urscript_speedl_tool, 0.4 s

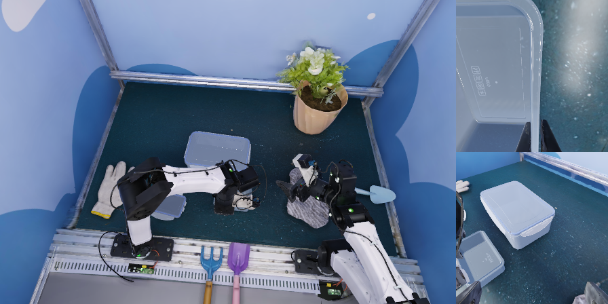R 212 800 409, -64 41 65, 71 0 70, 89. L 7 945 353, -2 100 5, -9 5 -100, 6. Camera 987, 2 85 52, 100 -2 0

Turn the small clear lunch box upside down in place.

speedl(in_tool([0.022, -0.018, 0.000, 0.13, 0.12, -0.07]), a=5) # right
rq_move(0) # right
speedl(in_tool([0.041, -0.010, -0.146, 0.03, 0.90, 0.03]), a=5) # left
rq_move(255) # left
